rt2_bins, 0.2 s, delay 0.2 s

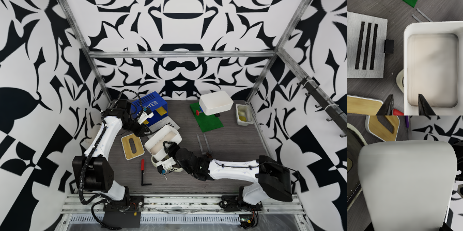R 237 82 184, 72 60 -36, 15 37 92, 60. L 314 185 208, 15 -63 -77, -73 -60 34, 33. Camera -115 53 894, 62 -1 -78, 0 -100 0

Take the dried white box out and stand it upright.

0 128 128 128 128 128 128 134 128 128 128 128 128 128 169
